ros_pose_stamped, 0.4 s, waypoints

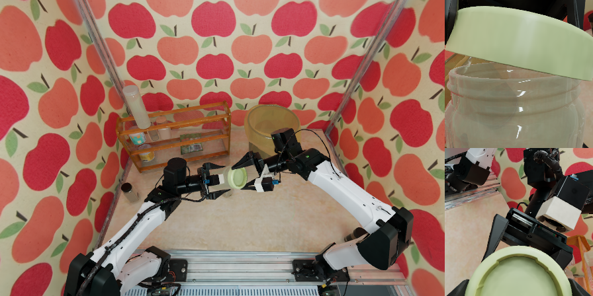R 216 13 326, -20 93 -32, 47 38 80, 78. L 244 64 273, 31 -93 -21, -83 -16 -53, 80. Camera -134 72 883, 65 0 -76, 0 -100 0
right_pose: {position: {x: 0.2161, y: 0.0125, z: 0.3263}, orientation: {x: -0.145, y: -0.799, z: -0.539, w: 0.224}}
right_gripper: {position: 0.0779}
left_pose: {position: {x: 0.2440, y: 0.0644, z: 0.2728}, orientation: {x: 0.477, y: -0.614, z: 0.593, w: 0.208}}
left_gripper: {position: 0.0795}

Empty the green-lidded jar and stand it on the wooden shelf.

right_pose: {position: {x: 0.2322, y: 0.0239, z: 0.3255}, orientation: {x: -0.196, y: -0.812, z: -0.489, w: 0.253}}
right_gripper: {position: 0.0633}
left_pose: {position: {x: 0.2403, y: 0.0644, z: 0.2699}, orientation: {x: 0.476, y: -0.615, z: 0.589, w: 0.220}}
left_gripper: {position: 0.0621}
